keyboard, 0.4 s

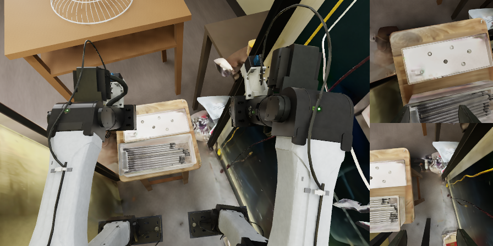R 163 424 228, -7 87 48, 99 1 11, 50. L -153 520 243, 8 90 43, 100 -9 0, 50. Camera 732, 4 91 40, 100 -4 0

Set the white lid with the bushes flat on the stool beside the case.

R> x1 L> r1
